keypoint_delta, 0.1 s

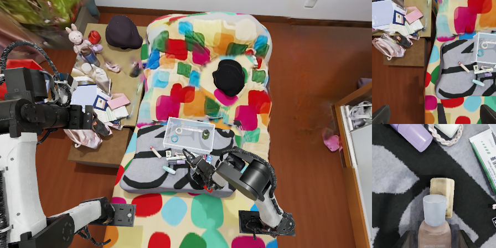R 79 987 173, -25 94 25, 71 0 70, 46. L -322 539 267, 3 89 45, 100 0 -6, 94. Camera 1016, 1 91 41, 100 -1 0

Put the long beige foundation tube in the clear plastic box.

R498502501497500498504500504 L500500500
